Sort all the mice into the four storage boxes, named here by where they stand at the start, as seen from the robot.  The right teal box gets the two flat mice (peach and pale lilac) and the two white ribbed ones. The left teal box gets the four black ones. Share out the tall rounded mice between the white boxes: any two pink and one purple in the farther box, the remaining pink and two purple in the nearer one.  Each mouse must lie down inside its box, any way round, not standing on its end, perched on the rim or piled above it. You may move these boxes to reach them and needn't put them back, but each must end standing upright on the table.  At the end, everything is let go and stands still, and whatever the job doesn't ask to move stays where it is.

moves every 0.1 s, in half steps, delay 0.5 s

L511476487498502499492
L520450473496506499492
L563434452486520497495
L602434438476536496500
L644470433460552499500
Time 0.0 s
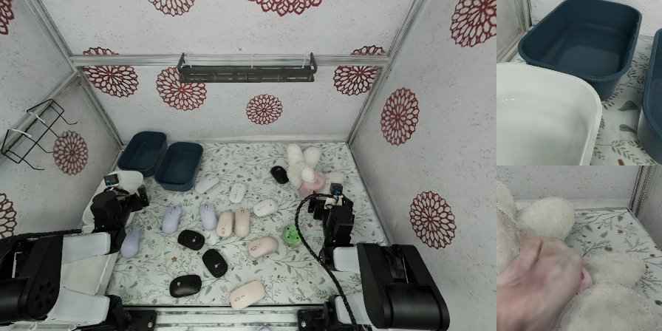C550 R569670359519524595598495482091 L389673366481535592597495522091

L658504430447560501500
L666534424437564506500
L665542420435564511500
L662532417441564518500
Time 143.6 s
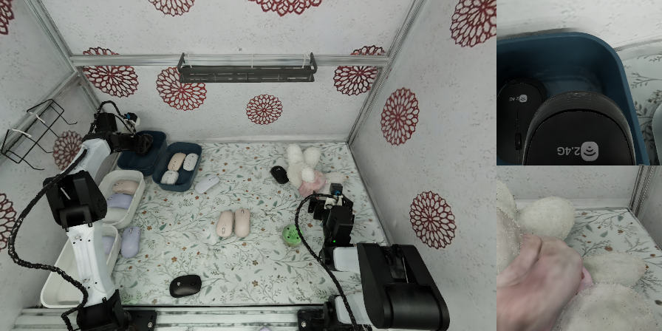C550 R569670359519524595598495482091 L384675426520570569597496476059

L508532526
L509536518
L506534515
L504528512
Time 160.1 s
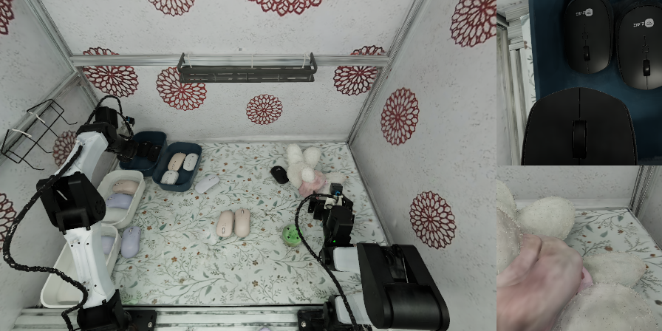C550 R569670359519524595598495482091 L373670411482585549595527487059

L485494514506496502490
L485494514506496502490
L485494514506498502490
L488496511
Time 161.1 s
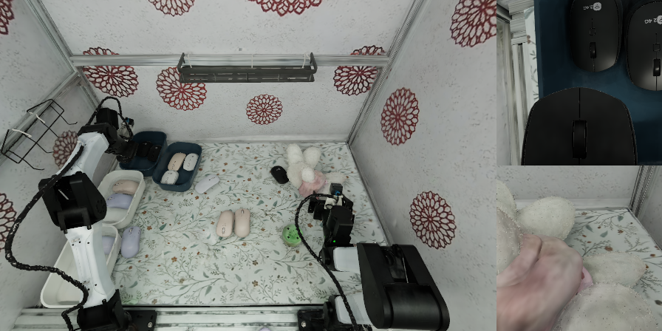C550 R569670359519524595598495482091 L372670411481585549596528489059

L492500510
L492500510
L492500510
L492500510
L493502508
L494500504
L497498503
L497498503
hold
L497524508496496501490
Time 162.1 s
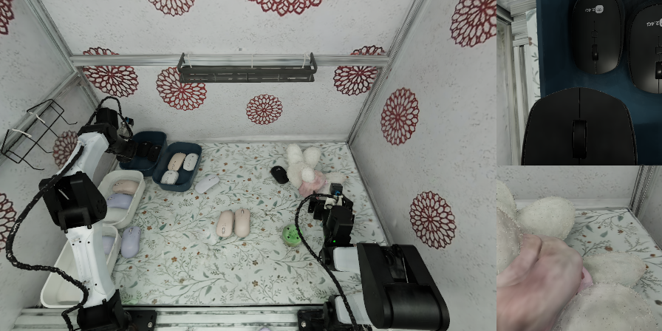C550 R569670359519524595598495482091 L371671412481585550596528490059

L498548512490492499490
L500574513486490497490
L503590503480490495490
L505570493482492496490
L504554495487494495490
L506538496491496497490
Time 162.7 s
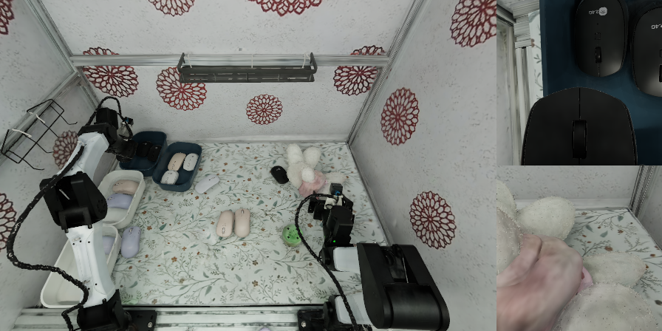C550 R569670359519524595598495482091 L370672414480584550596528491059

L504534499492498497490
L505538498492498499490
L506538494492498499490
L507534492492498499490
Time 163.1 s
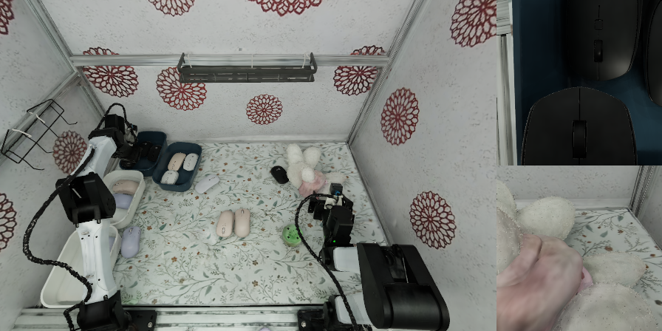C550 R569670359519524595598495482091 L369685415479588542596526493059

L506528494494500500490
L506530496494500500490
L505532498494500500490
L507534498494500498490
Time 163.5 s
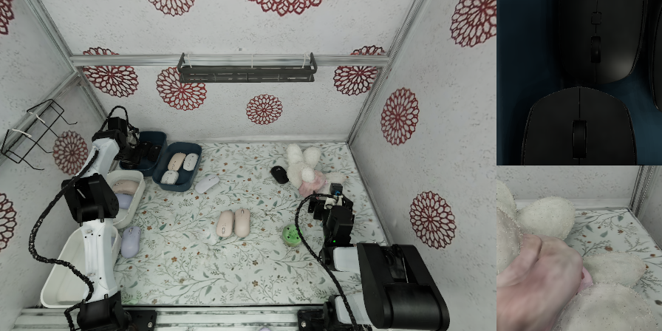C550 R569670359519524595598495482091 L369689416479589541597525494059

L507524498
L507514498
L506506500
L505506498
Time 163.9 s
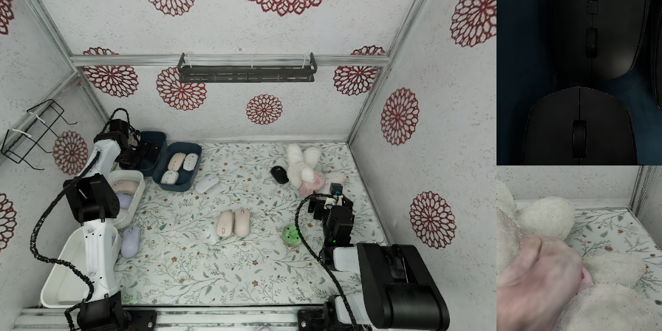C550 R569670359519524595598495482091 L369692416479590539597525494059

L507506498
L507506498
L507506498
L507508498
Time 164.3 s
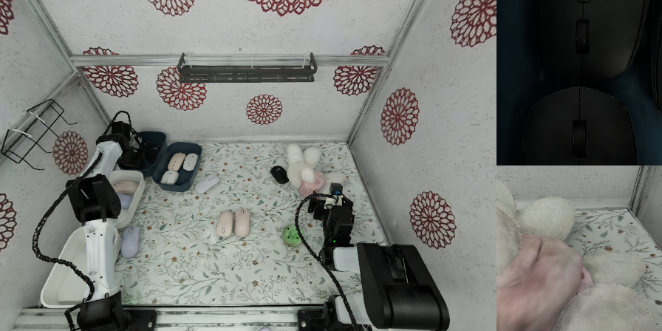C550 R569670359519524595598495482091 L369694416480590538597524494059

L507508498
L505506498
L505506498
L507506498
L507506498
L507506498
L505508498
L507506498
L507506498
L507508498
L507506498
L507508498
L505508498
L505508498
L507508498
L507508498
L507506498
L507506498
L507508498498500499514
L507506498498500499509
L505506498498500499506
L505508498
L505508498
L508508496
L508508496
L507478492500500500500
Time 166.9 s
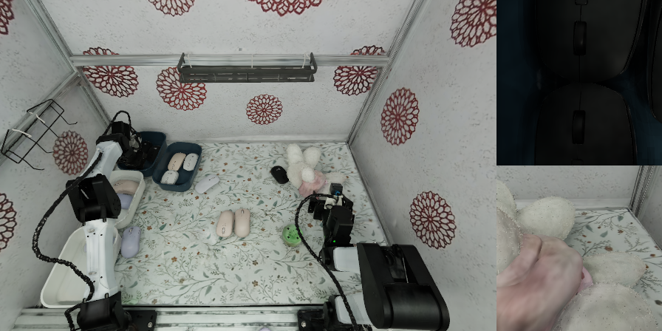C550 R569670359519524595598495482091 L369694416480590539597524494068

L508446488502500501500
L510396476509500503500
L511346462518500504500
L537314447520508505505
L559302451522512503505
L608356451511526499500
L651424442496536494500
L679488431479542493500
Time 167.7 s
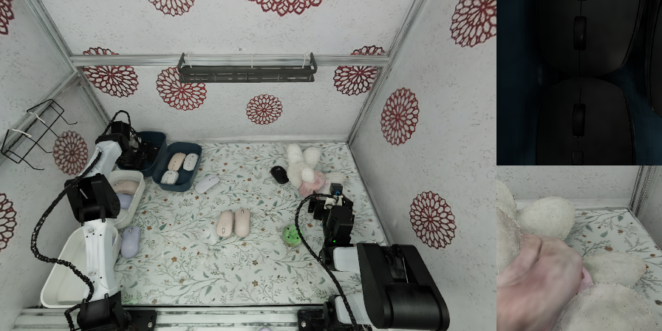C550 R569670359519524595598495482091 L369690412480591537597524494068

L685512424473546493500
L681508423473546493500
L674492420477546494500
L670480419479546495500
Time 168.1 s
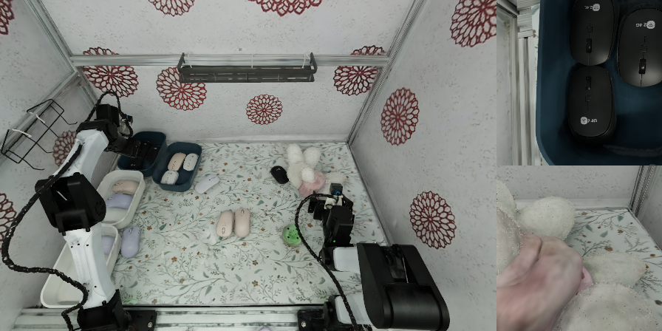C550 R569670359519524595598495482091 L380662407481585550596527491072

L669480417478546497500
L664490417475546500500
L660492422475544500500
L636520437474538502500
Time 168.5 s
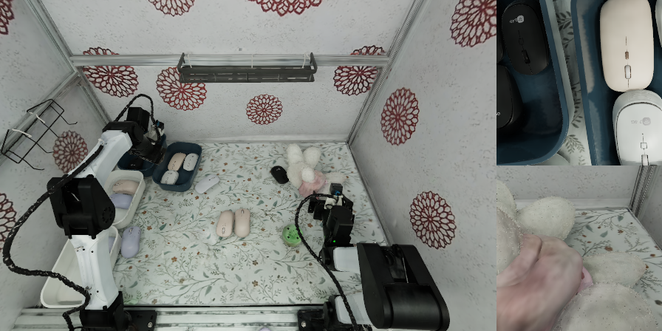C550 R569670359519524595598495482091 L410666399494591541591522466072

L613560444469532504500
L566586455468522508500
L535584468472514507500
L510552478482506504500
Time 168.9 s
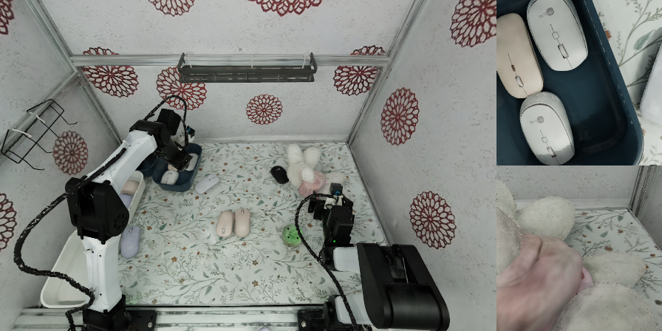C550 R569670359519524595598495482091 L438662391503593535581518444072

L504520482489506502500
L504504482494504500500
L504502482494504500500
L502504482494504500500
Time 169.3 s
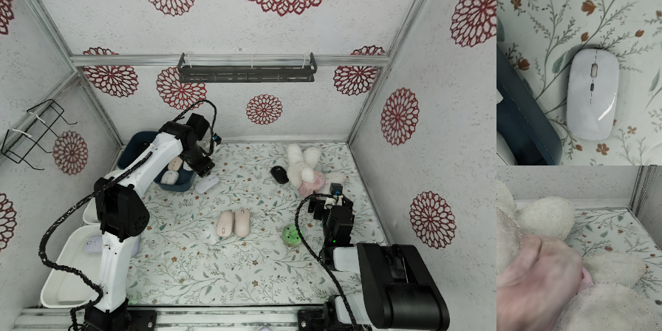C550 R569670359519524595598495482091 L453672387505597524573513433072

L502504482494504500500
L502504482494504500500
L502504482493506502500
L502504482491506501500
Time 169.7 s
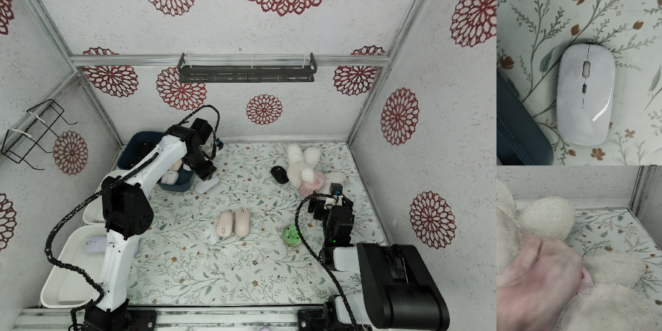C550 R569670359519524595598495482091 L453674387505597523573513432072

L502504482493504502500
L502504482494504500500
L503504484494504500500
L503504486494504500500
L503502484494504500500
L503502484494504500500
L503502484494504500500
L503502486494504500500
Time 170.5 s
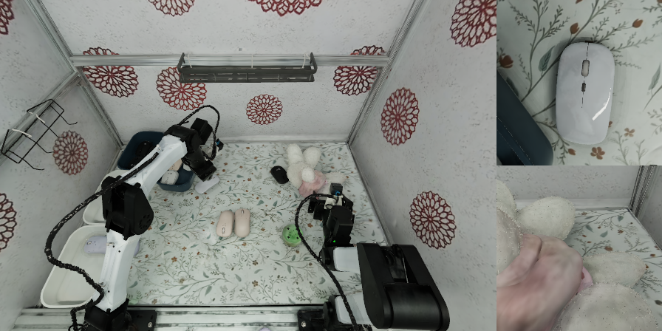C550 R569670359519524595598495482091 L453674386505597522572512432072

L503502486494504500500
L502502488
L502502488
L501500490
L501500492
L501500492
L502500494
L500500494
L508520507498504499500
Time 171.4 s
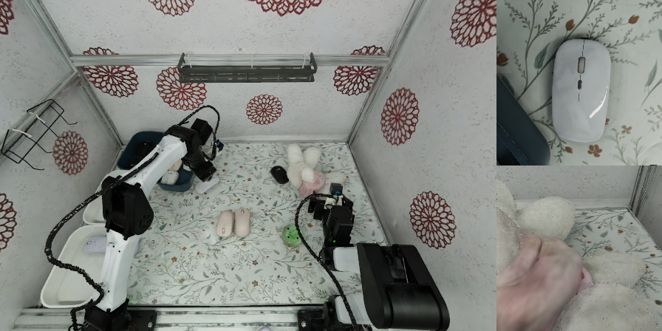C550 R569670359519524595598495482091 L453675385505598521572511431072

L519540519498506499500
L525564532500508500500
L527578537500508500500
L521560526500508500500
L517548523502506501500
L516536520503506499500
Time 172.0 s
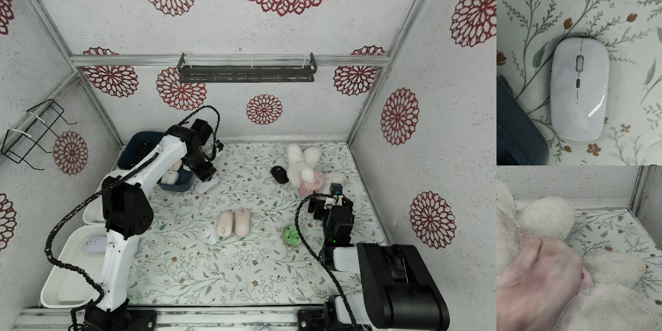C550 R569670359519524595598495482091 L454676386505598521571511431072

L515536518505504498500
L512540515
L510540508
L507538505
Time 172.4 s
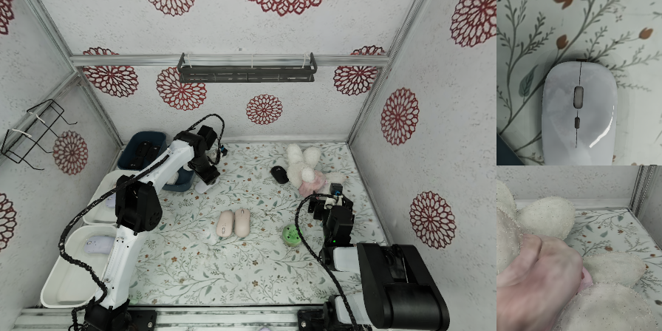C550 R569670359519524595598495482091 L455687390504598518570510429072

L506540502
L504542499
L503542499
L503542499
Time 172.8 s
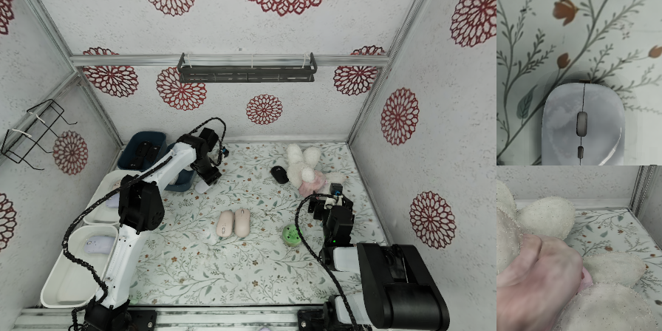C550 R569670359519524595598495482091 L457690393506598521569511429072

L501540496
L501534496
L500528494495502502500
L499524496
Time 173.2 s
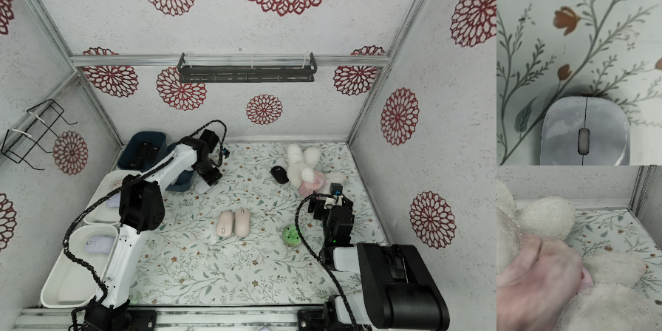C550 R569670359519524595598495482091 L457693394506597522569512429072

L500520494
L501518496
L501514496
L501514496
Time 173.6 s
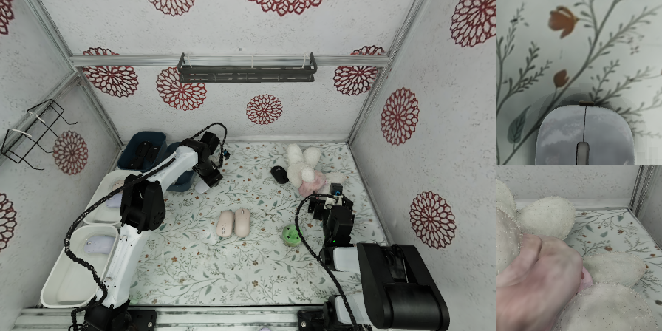C550 R569670359519524595598495482091 L457696394506597522569512429072

L501512496
L501512496
L501512496
L501512496
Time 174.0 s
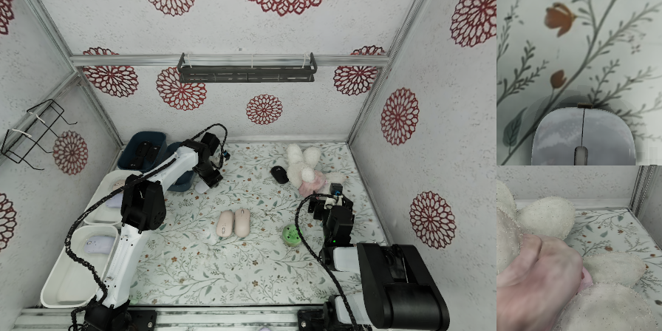C550 R569670359519524595598495482091 L457697394506598521569511429072

L501512496
L501512496
L501512496
L501512496
L501510496
L501510496
L501508496
L501508498
L501508498
L501508498
L501506498
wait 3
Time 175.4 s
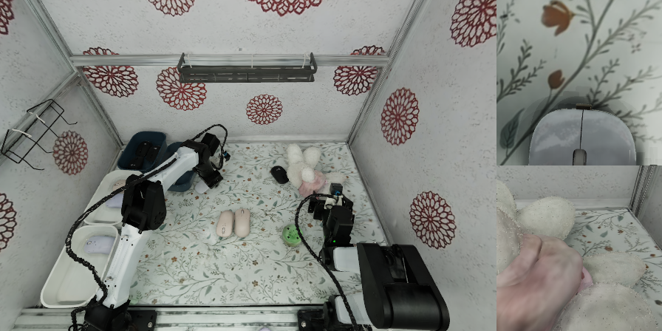C550 R569670359519524595598495482091 L457698393506598520569511428072

L501502498500502500471
L503502499500502500471
L501502498500500500483
L501502498498500499490
L501502498498500499490
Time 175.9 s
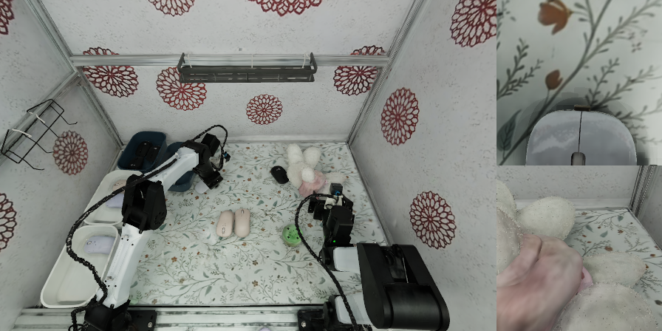C550 R569670359519524595598495482091 L457698393505598520569511428072

L501500498500500500490
L502474494
L503446491
L501398484501500498490
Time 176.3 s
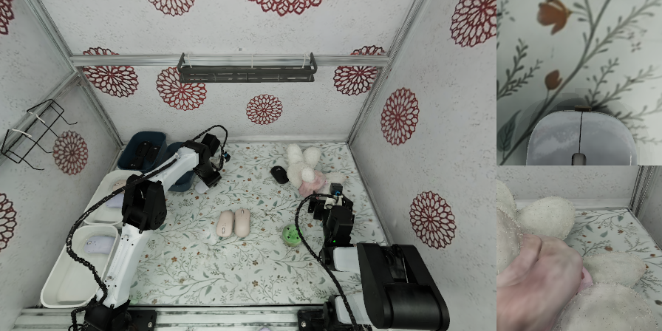C550 R569670359519524595598495482091 L457698393505598520568511428054

L503360480505500498490
L485338471509494493490
L466324463510488491490
L428344477507466481490
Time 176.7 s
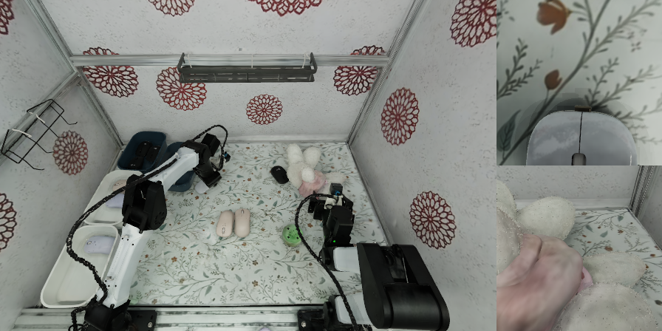C550 R569670359519524595598495482091 L457697393505598519568511428054

L397368498505444474490
L372416521500428470490
L367452530496420469490
L393478528495428471490
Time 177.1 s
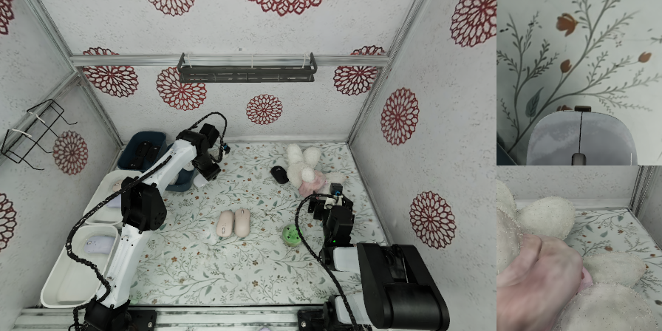C550 R569670359519524595598495482091 L457680391506597521568511428054

L421492526497438472490
L459506520497456478490
L485522518495472483490
L500522513498484489490
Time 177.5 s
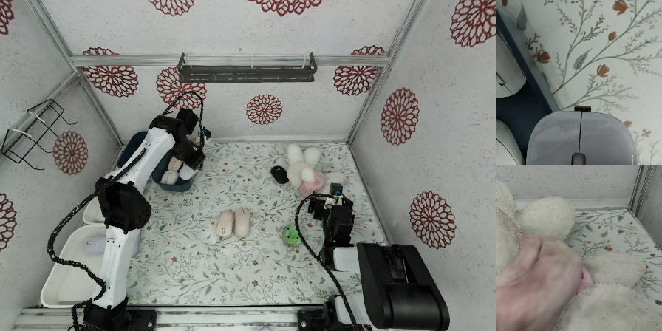C550 R569670359519524595598495482091 L439668394510597524587503451054

L503518510498490493490
L502502505500492494490
L502494505501494496490
L501494504503494497490
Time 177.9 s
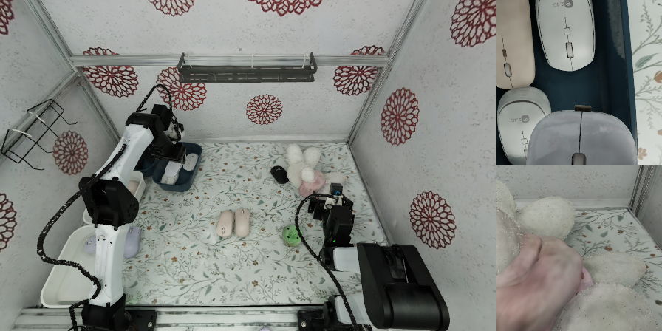C550 R569670359519524595598495482091 L427669396513596525597493475054

L501494504503496497490
L499494502
L499490502
L499492502
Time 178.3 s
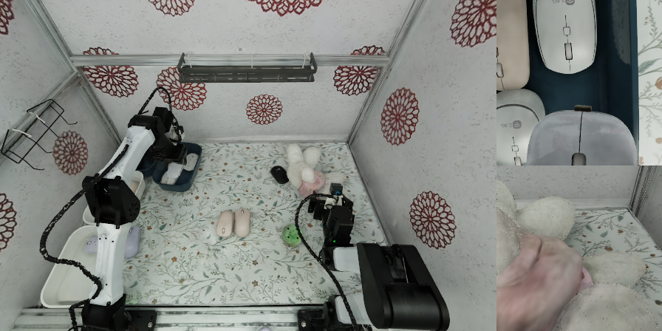C550 R569670359519524595598495482091 L428672397514596523597491477054

L499490502
L499490502
L499490502
L499490502
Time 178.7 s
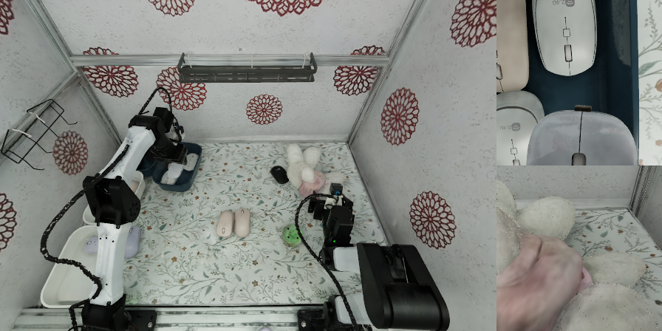C550 R569670359519524595598495482091 L428672397514596523597491477054

L499490502
L499490502
L499490502
L499490502
L499490502
L500490500
L500490500
L500490500
L499484502
L499484502
L499484502
L499484502
L501508503499496497490
L502532505495496496490
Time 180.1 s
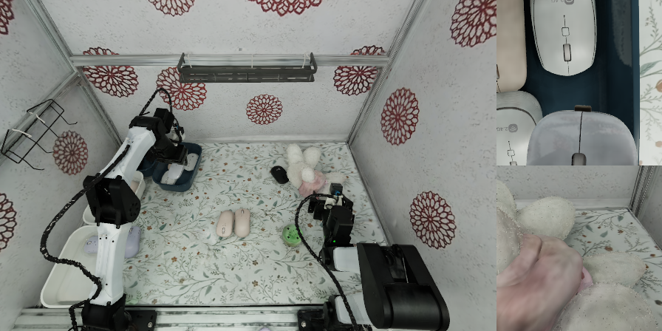C550 R569670359519524595598495482091 L429673397515596523597490478054

L504558506492496497490
L504580506491496497490
L503574503490496499490
L502566505494496498490
L501550509
L502546507
L501534509
L499524508
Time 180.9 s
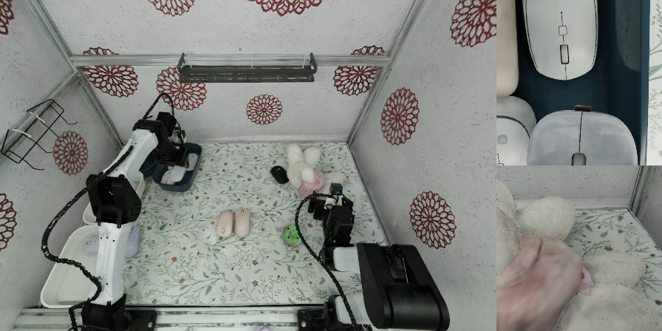C550 R569670359519524595598495482091 L429682397515597518597488480054

L500518506
L500518506
L499516504
L499514504
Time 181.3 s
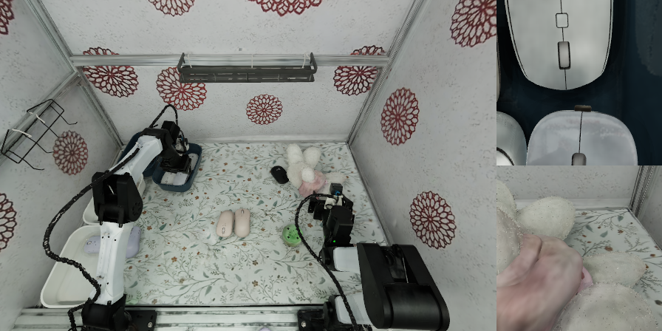C550 R569670359519524595598495482091 L429690397515597517597488480054

L499516502
L499510502
L499504502
hold
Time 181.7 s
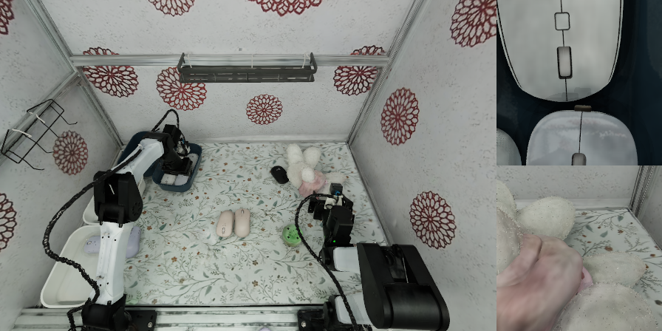C550 R569670359519524595598495482091 L430693398516597518597488480054

hold
hold
hold
hold
